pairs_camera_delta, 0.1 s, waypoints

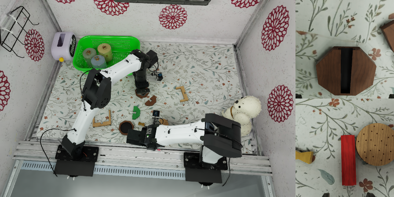R 26 162 891, 5 -4 100, 99 14 -5, 38. L -36 -61 1012, -2 48 88, 20 86 -46, 93. Camera 912, 0 -48 -88

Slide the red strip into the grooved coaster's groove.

R: position x=+1 y=-1 z=+16 rotation rx=-0.8 ry=+0.0 rz=-1.0 | L: position x=+0 y=+0 z=+0 rotation rx=+0.1 ry=+0.4 rz=-0.1 grip=+1
